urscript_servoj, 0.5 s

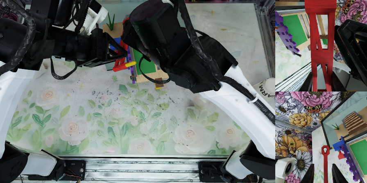R joints 51 100 121 -55 18 66, 333 26 390, 74 42 -53, -9 -71 -69, 31. L joints -26 90 114 -76 38 -35, 269 60 368, 16 -76 -63, -16 -65 75, 31. Camera -1 3 844, 34 2 -94, 1 -100 -2
servoj([0.8895, 1.7479, 2.1145, -0.9636, 0.3181, 1.1580]) # right
rq_move(170) # right
servoj([-0.4523, 1.5786, 1.9899, -1.3289, 0.6635, -0.6025]) # left
rq_move(170) # left

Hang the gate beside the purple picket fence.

servoj([0.8846, 1.7764, 2.1170, -0.9551, 0.3013, 1.1378]) # right
rq_move(172) # right
rq_move(255) # left
